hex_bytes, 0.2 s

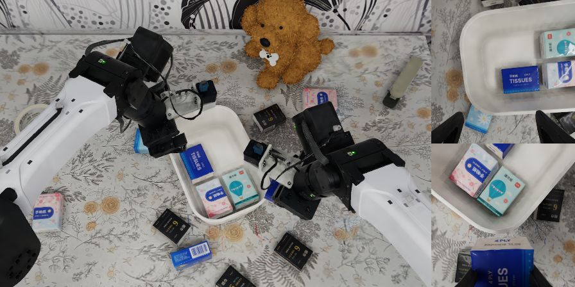R 119 700 246, -28 94 18, 49 -2 87, 44. L -85 682 365, 33 93 14, 31 4 -95, 79. Camera 808, -1 90 44, 100 1 0

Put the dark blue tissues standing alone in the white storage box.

A168B27956FF7CF9A2AD264D6CE7947678C79951F0
